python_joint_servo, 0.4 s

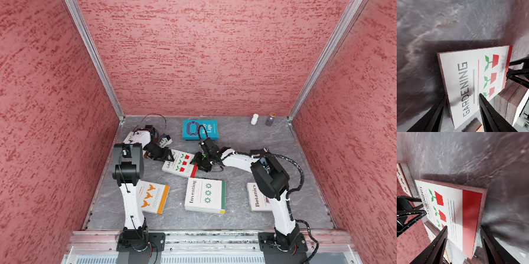R joints 41 123 85 -19 -17 63, 361 76 28, 20 55 -81, -22 -78 -59, 54. L joints 2 124 89 -58 33 21, 394 224 28, -4 -53 -84, -31 -80 52, 56. Camera -139 71 925, 63 -1 -77, 0 -100 1
right.servo_j([0.719, 2.154, 1.485, -0.329, -0.298, 1.095])
right.gripper.move(0.054)
left.servo_j([0.029, 2.169, 1.558, -1.017, 0.568, 0.365])
left.gripper.move(0.056)

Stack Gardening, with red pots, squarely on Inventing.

right.servo_j([0.732, 2.108, 1.614, -0.476, -0.320, 1.094])
right.gripper.move(0.053)
left.servo_j([-0.008, 2.092, 1.717, -1.342, 0.671, 0.353])
